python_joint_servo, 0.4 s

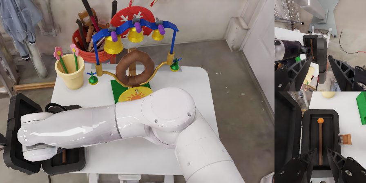R joints -9 -104 -14 -77 152 0 -77, 345 207 59, 33 5 -94, 16 -99 0, 25. L joints -95 -46 129 -121 43 -39 14, 284 347 192, 21 -34 -92, -13 92 -37, 50. Camera 7 -15 868, 56 -3 -83, -1 -100 3
right.servo_j([-0.152, -1.824, -0.242, -1.352, 2.659, 0.006, -1.336])
right.gripper.move(0.025)
left.servo_j([-1.664, -0.811, 2.249, -2.105, 0.755, -0.678, 0.248])
left.gripper.move(0.050)

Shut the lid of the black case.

right.servo_j([-0.079, -1.587, -0.227, -1.603, 2.714, -0.039, -1.247])
right.gripper.move(0.026)
left.gripper.move(0.051)
